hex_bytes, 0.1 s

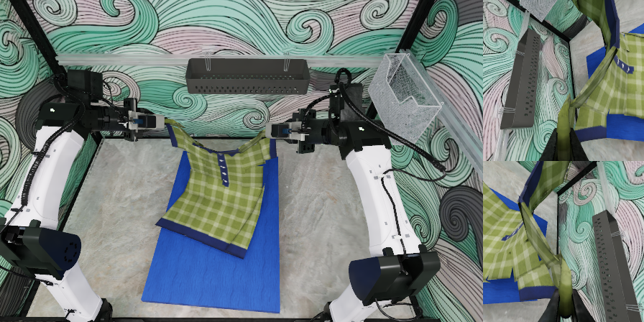R 96 487 510, -74 45 50, 1 -74 68, 11. L -201 485 541, 79 43 43, -4 75 -66, 11. Camera 885, 1 77 64, 100 -1 0

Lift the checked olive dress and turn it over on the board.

7E889F8097767FC75FFFF7F57638158897FE8B4FFF
